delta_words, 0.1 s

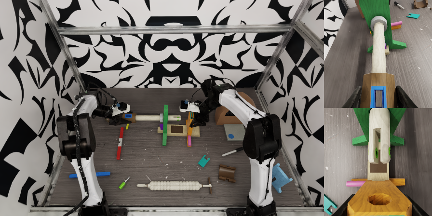R 146 753 538, -50 87 3, 4 -1 100, 68. L -165 743 547, 85 52 12, -2 25 -97, 48. Camera 882, 0 78 63, 100 0 0

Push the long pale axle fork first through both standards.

R right 0 close 2 L right 9 up 9 near 2 tipnear 3 tipleft 1 close 3
